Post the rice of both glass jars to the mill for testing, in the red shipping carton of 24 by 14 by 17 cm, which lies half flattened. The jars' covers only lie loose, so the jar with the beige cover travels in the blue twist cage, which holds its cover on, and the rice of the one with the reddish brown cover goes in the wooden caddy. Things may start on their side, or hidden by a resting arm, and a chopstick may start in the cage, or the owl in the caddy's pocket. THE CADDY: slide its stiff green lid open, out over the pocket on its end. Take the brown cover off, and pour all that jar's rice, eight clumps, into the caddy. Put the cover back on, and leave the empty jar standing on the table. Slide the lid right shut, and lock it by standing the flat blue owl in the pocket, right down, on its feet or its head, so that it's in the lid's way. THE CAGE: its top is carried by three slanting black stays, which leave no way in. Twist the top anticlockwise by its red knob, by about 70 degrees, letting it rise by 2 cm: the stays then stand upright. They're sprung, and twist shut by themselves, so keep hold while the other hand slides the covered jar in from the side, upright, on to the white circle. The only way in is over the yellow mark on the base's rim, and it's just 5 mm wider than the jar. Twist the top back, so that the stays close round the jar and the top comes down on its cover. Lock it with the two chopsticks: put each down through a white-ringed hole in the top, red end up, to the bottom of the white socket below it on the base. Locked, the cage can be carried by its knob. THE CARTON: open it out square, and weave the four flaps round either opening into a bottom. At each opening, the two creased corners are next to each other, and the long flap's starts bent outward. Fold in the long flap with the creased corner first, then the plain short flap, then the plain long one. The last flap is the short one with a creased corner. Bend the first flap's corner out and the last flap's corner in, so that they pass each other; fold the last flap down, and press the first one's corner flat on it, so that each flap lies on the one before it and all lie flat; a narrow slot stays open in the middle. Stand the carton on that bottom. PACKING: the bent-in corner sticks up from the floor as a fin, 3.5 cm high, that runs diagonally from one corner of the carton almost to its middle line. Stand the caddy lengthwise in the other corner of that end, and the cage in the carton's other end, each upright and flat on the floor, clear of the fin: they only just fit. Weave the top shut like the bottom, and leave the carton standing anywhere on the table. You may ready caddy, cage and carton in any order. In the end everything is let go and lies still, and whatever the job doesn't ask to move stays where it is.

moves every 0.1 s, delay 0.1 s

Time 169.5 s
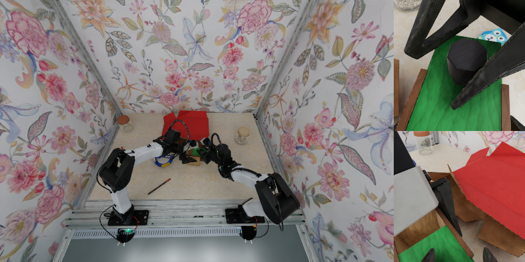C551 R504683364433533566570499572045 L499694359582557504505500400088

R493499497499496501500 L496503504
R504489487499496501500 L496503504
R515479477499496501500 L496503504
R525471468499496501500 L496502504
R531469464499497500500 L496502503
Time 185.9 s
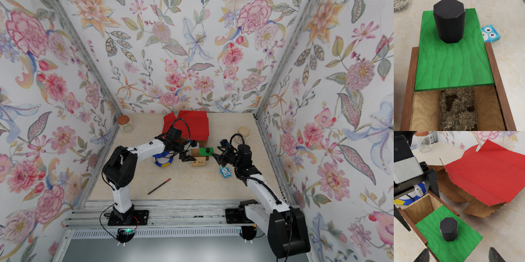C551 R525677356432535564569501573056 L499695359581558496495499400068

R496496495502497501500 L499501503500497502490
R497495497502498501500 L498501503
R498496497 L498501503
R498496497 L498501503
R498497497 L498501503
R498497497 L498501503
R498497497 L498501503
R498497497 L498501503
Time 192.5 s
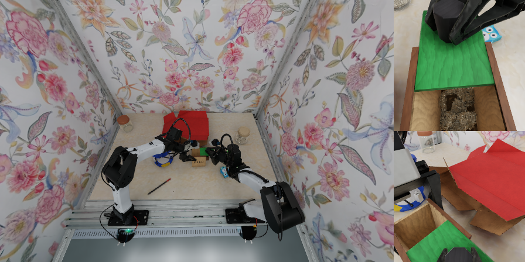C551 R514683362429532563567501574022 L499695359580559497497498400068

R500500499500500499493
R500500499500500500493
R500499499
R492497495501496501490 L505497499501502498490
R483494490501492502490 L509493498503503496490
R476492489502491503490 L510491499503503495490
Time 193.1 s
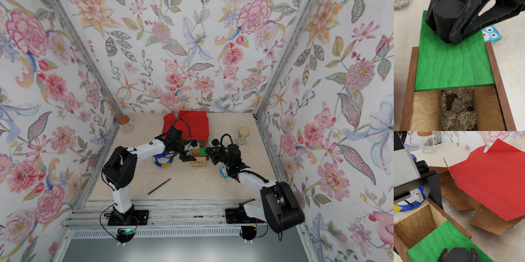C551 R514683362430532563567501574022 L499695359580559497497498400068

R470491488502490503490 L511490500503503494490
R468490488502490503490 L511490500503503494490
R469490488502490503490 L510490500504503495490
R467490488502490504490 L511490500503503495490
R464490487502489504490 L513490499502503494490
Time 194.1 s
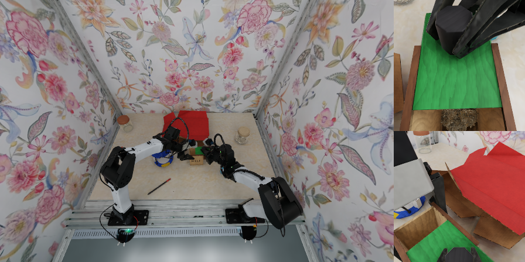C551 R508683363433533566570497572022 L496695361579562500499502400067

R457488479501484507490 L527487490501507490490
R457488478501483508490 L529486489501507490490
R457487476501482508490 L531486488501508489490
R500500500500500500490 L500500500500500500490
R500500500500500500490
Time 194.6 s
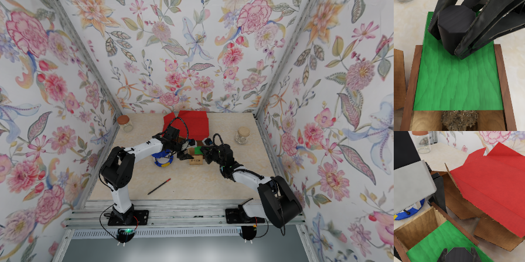C551 R507683364434533567570497571022 L495695362578563502500502400066

R503502501 L502500499
R502502500 L503499498
R502502500500498500520 L503499498
R500502499500498500520 L503499498
R499502497500498500514 L503499498
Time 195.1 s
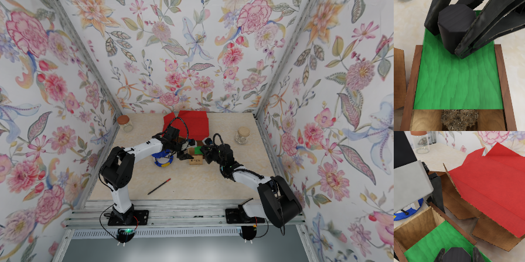C551 R508683365435533568571496570033 L495695362578563502501502400066

R495502494499496500500 L503499498
R495502494499496500500 L503499498
R495502494499496500500 L503499498
R495502494499496500500 L502499499
R495502494499496500500 L502500499
R495502494499496500500 L502500499
R495502495499496501500 L502500499
R495502495499497501500 L502500499
R495502495499497501500 L502500499
R495502495499497500500 L502500499
R495502495499497500500 L502500499
R495502495499497500500 L502499499
R495502495499497501500 L502500499
R495502495499497501500 L502500499
R495502495499497501500 L502499499
R495502495499497500500 L502499499
R495501495498497500500 L502500499
R495499496494497498500 L502500499
R494497495490498496500 L502500499
R495496494489498496500 L502499499
R495495493493498498500 L502499499
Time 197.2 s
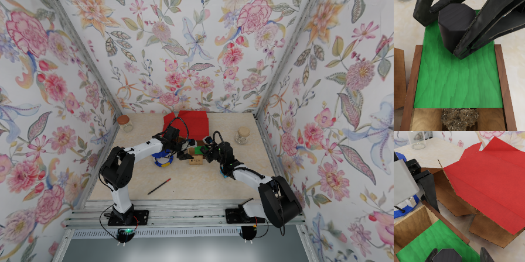C551 R508683366437539567572498570040 L495695362578563502501502400066

R495494493496498500500 L502500499
R497494495 L502500499
R504493502 L502500499
R505493503 L502499499
R505493504501503501500 L502500499
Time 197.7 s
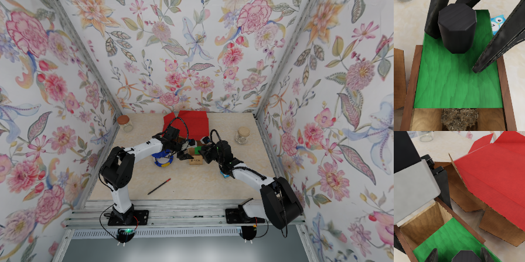C551 R506683363434543562568500573040 L495695362578563502501502400066

R506493504501503501500 L502499499
R506493504501503501500 L502499499
R506493504501503501500
R506493504501504501500
R506493505501504500500
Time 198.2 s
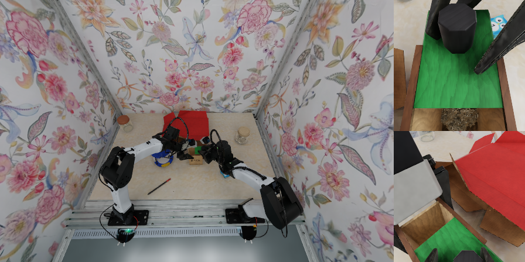C551 R505683363434543561568500573040 L495695362578563502501502400066

R506493505501504500500
R506493505501504500500
R506493505501504501500
R506493505501504501500 L501500500
R506493505501504501500
R506493505502504501500 L500500500500500500490
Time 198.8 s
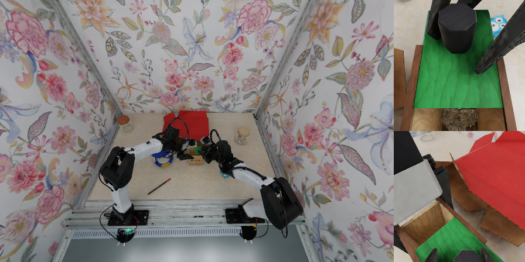C551 R505683363434544561568501573040 L495695362578563502501502400066

R506493505502503501500
R506494505502504500500
R506493505502503500500
R506493505502504501500
R506493505502503501500
R506493505502504501500
R506493505502504501500
R506493505502503501500
R506493505502504501500
R506493505502503501500
R505493505502503501500
R506493505502503501500
R505493505502503501500
R505493505502503501500
R505493505502503501500
R505493505502503501500
R506493505502503501500
R504493504502503501500
R504493504502503500500
R504493504502503501500
R504493505502503501500
R504493505502503501500
R504493505502503501500
R504493505502503501500
R504493505502503501500
R504493505502503501500
R503494505502503500500
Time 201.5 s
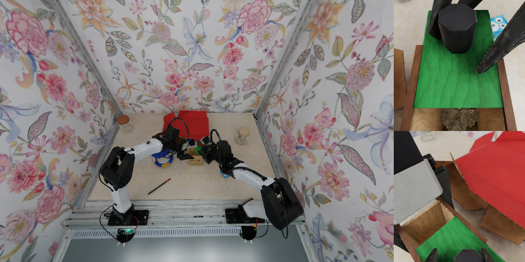C551 R506683362434544561568501573040 L495695362578563502501502400066

R503494504502502500500
R503496504
R502496503
R502497503
R502497503
R502497503
R501497503
R501497503
R501497503
R501497502501501500493
R501497502501501500493
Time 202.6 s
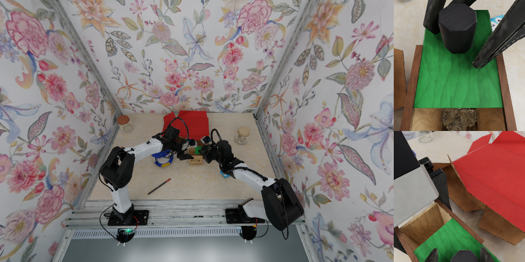C551 R506682363435544562569501572039 L495695362578563502501502400066

R501497503501501500486
R501497503501501500486
R500497501501500500486
R499498501501500500487
R499498501501500500493
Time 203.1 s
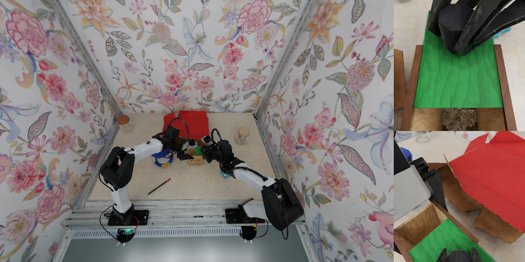C551 R507682364436544563570501571022 L495695362578563502500502400066

R499497501501500500493
R499497501501500500493
R499497501
R491494497502496502490 L504496499501501498490
R483490494503492504490 L509493498502503496490
R476488493504491505490 L511491497502503495490
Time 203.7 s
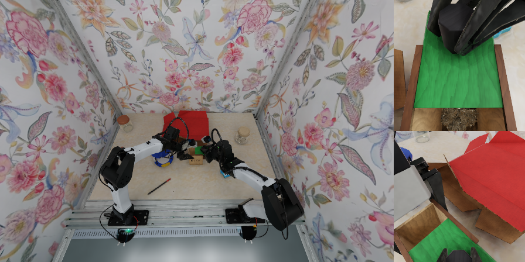C551 R507682364436544563570501571022 L495695362578563502500502400066

R469486492504490506490 L513489497503504495490
R466486492504490506490 L512489497503504495490
R465485494504490506490 L511489499503504495490
R466484494505490506490 L510489499503504494490
R467484494505490507490 L511489499504504494490
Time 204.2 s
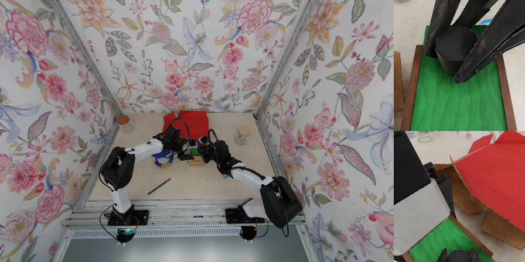C551 R503682363436544563570501572022 L496695361578563501500501400066

R468483493505490507490 L511488499504504494490
R469483493505490507490 L511488499504504494490
R469482493505490507490 L512487499504504494490
R472482493505490507490 L511487499504504494490
R475482493505490507490 L511488499504504494490
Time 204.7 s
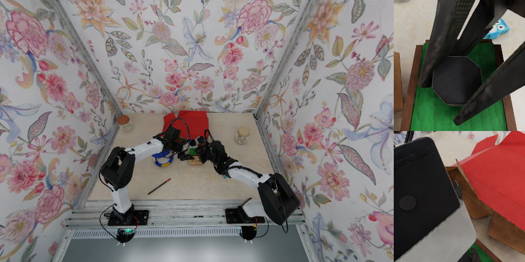C551 R498683363436544562570501572022 L496695361578563501500501400066

R478482493505490507490 L511488500504504494490
R478482493505490507490 L511487500504504494490
R478482493505490507490 L511488500504504494490
R478482493505490507490 L511487500504504494490
R478482493505490507490 L511488500504504494490
R478482494505490507490 L511488500504504494490
R479482494505490507490 L511487500504504494490
R479482494505490507490 L511488500504504494490
R479482494505490507490 L511488500504504494490
R479482494505490507490 L511487500504504494490
R479482494505490507490 L511488500504504494490
R500500500500500500490 L500500500500500500490
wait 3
R499500500500500500526
R499499500500500500526
R501500501500500500517
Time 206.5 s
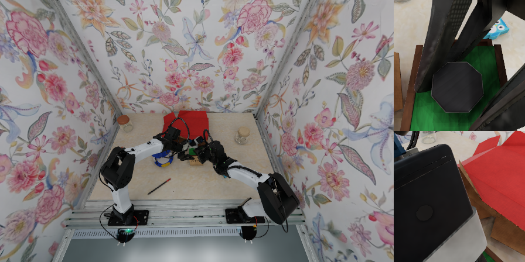C551 R497682362434543561568501573038 L496695361578563501500501400066

R508504504499503499500
R510507505499504498500
R510507505499504498500
R516501500499504498500
R521495494499504498500
R530488488499504498500
R536487483498504498500
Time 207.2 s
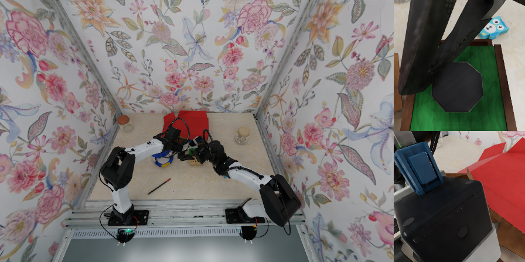C551 R496678360431541560566501575047 L496695360578563500500501400066

R544494480496504496500
R549506478493504493500
R539520483491504492500
R525530489491503491500
R515536494490502491500
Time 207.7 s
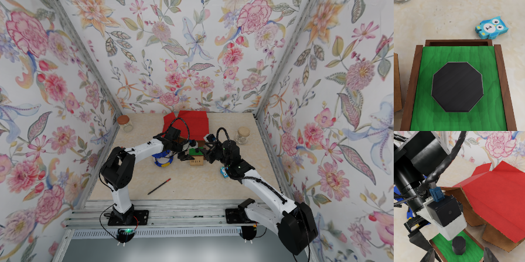C551 R507663354430533564568500574047 L496695360578563500500501400066

R514536497491503491500
R513532499492504492500
R513530500493504493500
R513529501494504493500
R514528501494504493500
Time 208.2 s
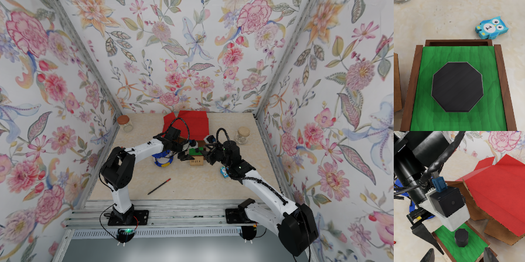C551 R508665353430537562566501575047 L496695360578563500500501400066

R513528501494504493500
R513528501494505494500
R513528501494505494500
R513528502494505494500
R514526502494505494500
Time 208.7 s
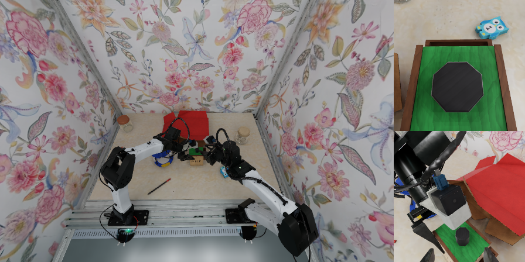C551 R508666353430537561566501575047 L496695360578563501500501400066

R513526502494505494500
R513526502494505494500
R513526502494505494500
R514526502494505494500
R513526502494505494500
R512523502495504494500
R511520502496504495500
R511519502496504495500
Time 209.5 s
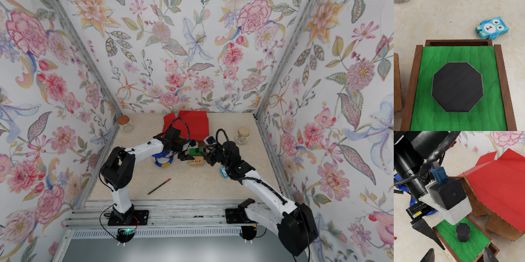C551 R508668352430539560566502575047 L496695360578563501500501400066

R510518502496504495500
R510518502497504495500
R510518502497504495500
R510517502497504495500
R510517502497504495500
R510517503497504495500
R510517503497504495500
R510517503497504495500
R510517502497504496500
R510517502497504496500
R509515502497504496500
R508511503498504496500
R508511503498504497500
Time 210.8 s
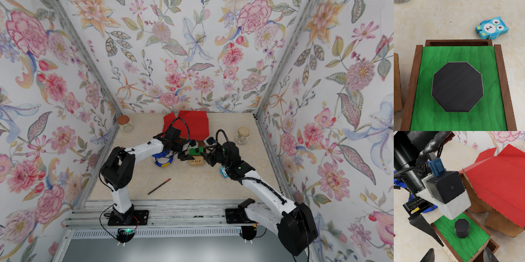C551 R509669352431541560567502575047 L496695360578563501500501400066

R508510503498503497500
R508510502498503497500
R507510502498503497500
R507510502498503497500
R507510502498503497500
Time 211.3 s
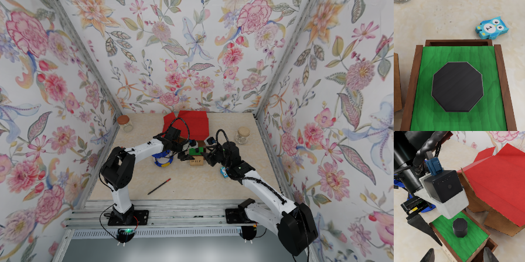C551 R509670353432541561567502574047 L496695360578563501500501400066

R507510502498503497500
R507510502498503497500
R507510502498503497500
R507510502498503497500
R505508501498502498500
R503505500
R502502500
R501502500
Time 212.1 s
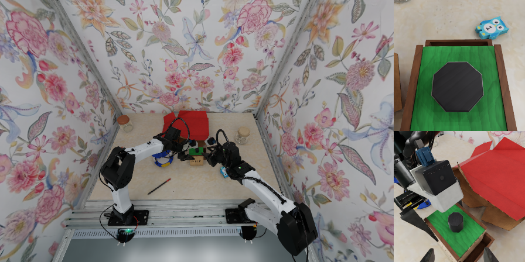C551 R511672353434543561569502573047 L496695360578563501500501400066

hold
hold
hold
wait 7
R507501500494504499500
R514503501488508499500
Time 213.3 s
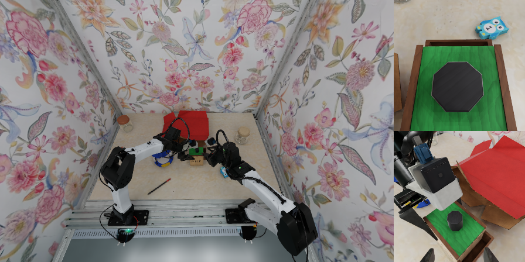C551 R511673353435544561569502572047 L496695360578563501500501400066

R525508501478514496506
R532509501471518494506
R536521498466519488512 L506477503505502495490
R539535492462518482510 L511455507509503489490
R540548485461514476512 L510447507509505490490
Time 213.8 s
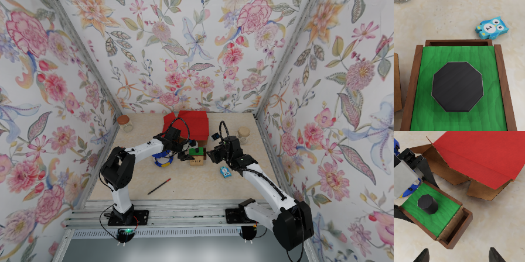C551 R521677356451566557581512557059 L496695361578563501500501400066

R542551481461511472507 L508440506508507490490
R541549478462507470506 L503443503506512492490
R540546478463503470500 L498452496503517494490
R534539479466501474500 L490471494499520499490
R530533479468500478500 L485491492496522502490
